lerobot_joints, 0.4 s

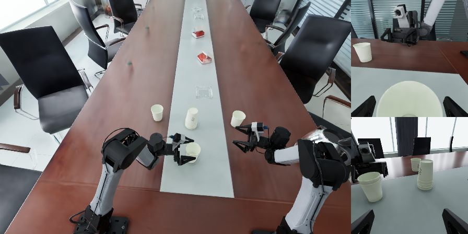R joints -5 119 51 61 -78 -6, 416 -215 126, 28 96 -2, 96 -28 -3, 93. L joints -30 128 50 78 55 0, 333 1 92, 10 -100 -1, -100 -10 0, 94. Camera -94 65 810, 66 4 -75, 8 -100 2
{"right_j1.pos": -4.5, "right_j2.pos": 119.2, "right_j3.pos": 50.8, "right_j4.pos": 61.0, "right_j5.pos": -77.9, "right_j6.pos": -5.9, "right_grip.pos": 98, "left_j1.pos": -29.9, "left_j2.pos": 128.4, "left_j3.pos": 49.8, "left_j4.pos": 78.4, "left_j5.pos": 54.7, "left_j6.pos": -0.2, "left_grip.pos": 99}

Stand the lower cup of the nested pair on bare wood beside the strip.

{"right_j1.pos": 0.3, "right_j2.pos": 113.4, "right_j3.pos": 41.2, "right_j4.pos": 66.9, "right_j5.pos": -80.6, "right_j6.pos": -4.7, "right_grip.pos": 100, "left_j1.pos": -29.7, "left_j2.pos": 125.6, "left_j3.pos": 49.6, "left_j4.pos": 75.7, "left_j5.pos": 54.9, "left_j6.pos": 0.1, "left_grip.pos": 100}
